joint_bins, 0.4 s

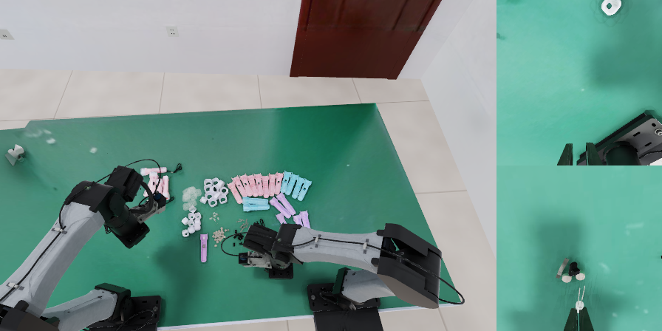R joints 63 80 39 -48 1 -22, 92 -131 31, 1 0 -100, 100 -8 1, 4. L joints -17 70 59 -79 0 28, 171 255 145, -1 0 -100, -71 -70 1, 12. Camera -85 -31 900, 52 -3 -85, -7 -100 0

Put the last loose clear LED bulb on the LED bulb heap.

114 162 165 128 127 124 0 128 128 128 128 128 128 32
